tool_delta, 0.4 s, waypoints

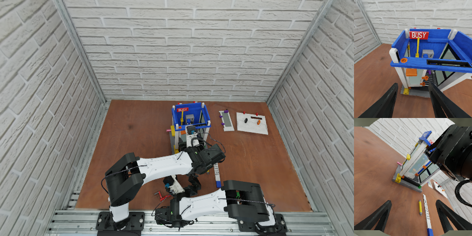R 36 770 287, 6 16 99, 79 -61 5, 88. L 51 690 427, -24 35 91, 97 1 25, 58. Camera 897, 1 78 62, 100 -1 0

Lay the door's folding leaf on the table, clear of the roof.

R500500500500500500499 L504497487503501498499
